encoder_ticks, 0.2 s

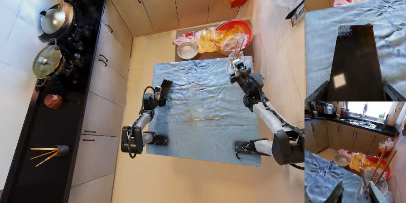R joints 14 84 45 28 -8 -12, 437 -175 241, 91 38 -17, 41 -90 17, 41. L joints 1 77 21 15 16 13, 324 266 58, 72 -27 -64, -34 -94 1, 81. Camera 2 4 1060, 25 30 -92, 8 -95 -29
2210,2998,2562,2371,1954,1916,41,2054,2923,2285,2216,2229,2192,81

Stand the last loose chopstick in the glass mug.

2263,2945,2579,2220,1966,1856,42,2053,2855,2331,2144,2231,2189,40
